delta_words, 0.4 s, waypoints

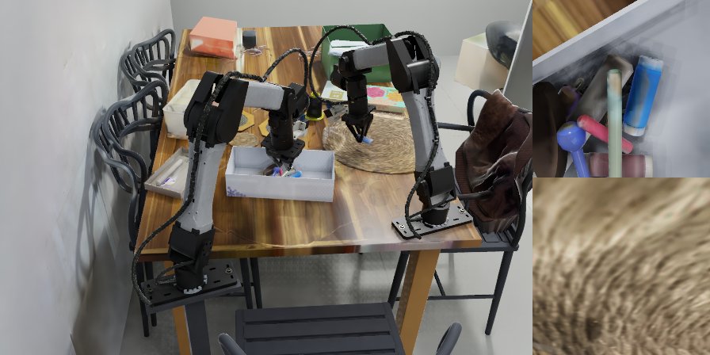R 279 828 1318, 16 98 -9, 60 -3 80, 16. L 44 801 1138, 8 97 24, 83 7 -55, 25. Camera 873, 0 60 80, 100 1 0

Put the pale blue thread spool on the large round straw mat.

R down 22 near 2 tipnear 1 close 5 L left 4 down 32 near 1 tipnear 2 tipleft 1 close 1
